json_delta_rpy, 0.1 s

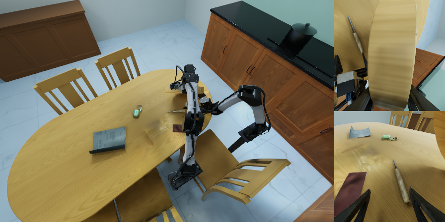R 378 75 51, 52 73 -44, 81 -59 -1, 79. L 450 38 231, 40 -28 -87, 75 -45 49, 52. Camera -84 501 1007, 48 -27 -84, -49 -87 0

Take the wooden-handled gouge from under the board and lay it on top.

{"right": {"position": {"x": 1.9, "y": -1.1, "z": -0.9}, "grip": 0.87}, "left": {"rotation": {"roll": -0.2, "pitch": 0.2, "yaw": 0.0}, "grip": 0.52}}
